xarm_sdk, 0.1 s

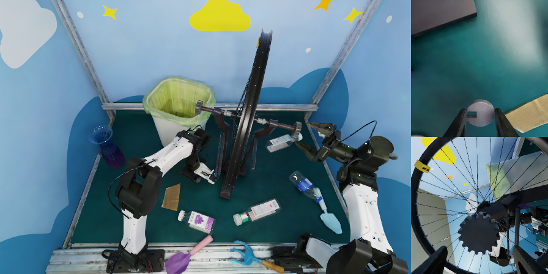R 303 -268 365, 59 81 0, -23 17 -96, 75. L 295 85 74, -11 -17 -98, -84 54 1, 31. Camera -101 86 870, 61 -4 -79, -3 -100 3
right.set_servo_cartesian([303.1, -267.7, 365.2, -89.7, 16.8, -36.0])
right.set_gripper_position(710)
left.set_servo_cartesian([295.0, 85.3, 74.5, 179.7, -11.6, -122.9])
left.set_gripper_position(297)

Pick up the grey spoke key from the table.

right.set_servo_cartesian([300.2, -264.8, 366.2, -89.8, 16.1, -35.6])
right.set_gripper_position(721)
left.set_servo_cartesian([295.3, 88.0, 79.1, 181.3, -12.2, -123.3])
left.set_gripper_position(248)
